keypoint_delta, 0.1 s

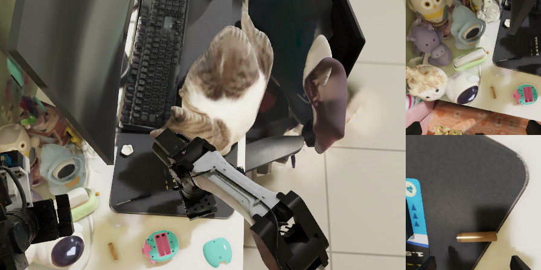R -16 1052 343, 1 100 -1, 33 -1 -94, 68. L -286 794 237, -7 88 48, 99 -2 17, 95. Camera 1101, 0 90 44, 100 0 0

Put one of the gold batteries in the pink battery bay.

R501500499503500495500499504
